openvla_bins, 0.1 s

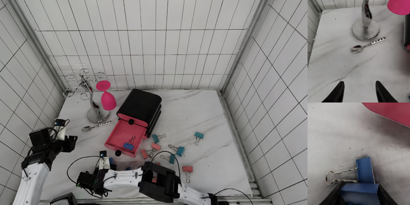R -234 340 876, -11 -2 99, 99 -12 10, 53. L -410 174 830, 6 -15 99, 100 5 -5, 51. Camera 901, 0 -65 -76

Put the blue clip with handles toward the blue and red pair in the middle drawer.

128 122 118 127 127 127 31 128 128 128 128 128 128 145
